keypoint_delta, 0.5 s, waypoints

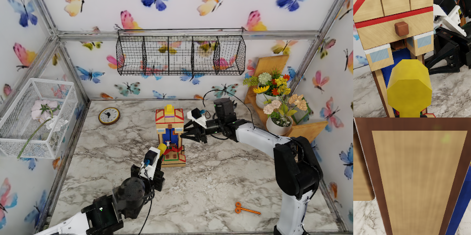R 24 672 495, -96 26 -4, -4 1 100, 31. L -56 596 340, 37 13 92, 92 10 -38, 11. Camera 867, 0 76 65, 100 0 0

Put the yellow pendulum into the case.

R500500500500500515501499484 L585558554391466531408473505
